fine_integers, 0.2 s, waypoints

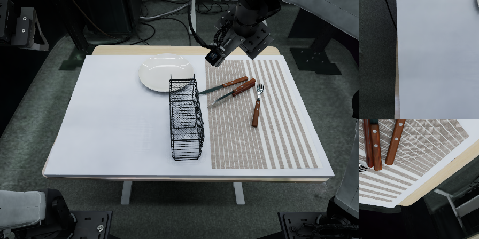R 426 -120 203, 49 -13 -86, 67 69 27, 85. L 275 349 304, 47 -1 -88, -1 -100 0, 94. Camera -67 40 550, 57 0 -82, 0 -100 0
42611,-12039,20279,10657,23888,1082,8467,27537,34908,30396,30435,-213,7671,9400

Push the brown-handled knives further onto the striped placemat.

42637,-13958,16507,12421,25451,886,8430,27523,34905,30414,30429,-207,7678,9400
